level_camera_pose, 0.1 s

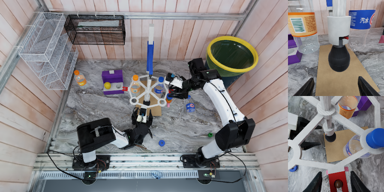R 147 710 441, -65 75 13, 19 0 98, 42. L 4 843 394, 17 14 97, 98 5 -18, 67. Camera 947, 1 86 50, 100 -1 0
R537678360435575513519500598042 L501711348517514597598505482067

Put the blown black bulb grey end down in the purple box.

R537677361435574513519500598042 L502710349516513598599505484066
